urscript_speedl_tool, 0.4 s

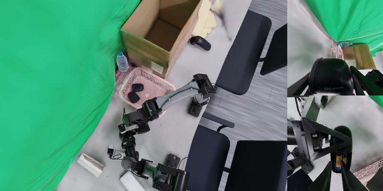R -38 1056 112, -27 91 -31, -36 20 91, 24. L -104 1093 96, -32 20 93, 15 -95 26, 76. Camera 1200, 0 96 27, 100 0 0

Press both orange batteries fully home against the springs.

speedl(in_tool([0.024, -0.008, -0.009, -0.05, -0.68, 0.17]), a=5) # right
rq_move(201) # right
speedl(in_tool([0.000, 0.001, 0.000, 0.00, 0.00, 0.00]), a=5) # left
rq_move(158) # left
